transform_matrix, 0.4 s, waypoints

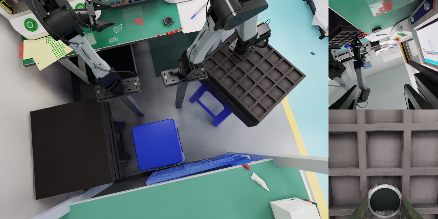R 73 -473 -67, 16 -28 -95, -87 -49 0, 45. L 271 105 151, 12 -94 -32, 94 0 33, 66. Camera -314 -27 799, 21 -1 -98, -21 -98 -4
right matrix: 0.465 -0.871 0.157 0.073 -0.823 -0.491 -0.284 -0.473 0.325 0.003 -0.946 -0.067; gripper: 0.045
left matrix: 0.310 0.944 0.115 0.271 0.337 0.004 -0.941 0.105 -0.889 0.331 -0.317 0.151; gripper: 0.066

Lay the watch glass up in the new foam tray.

right matrix: 0.474 -0.863 0.174 0.073 -0.822 -0.504 -0.266 -0.471 0.318 -0.017 -0.948 -0.070; gripper: 0.035
left matrix: 0.307 0.944 0.118 0.270 0.339 0.008 -0.941 0.105 -0.889 0.329 -0.317 0.151
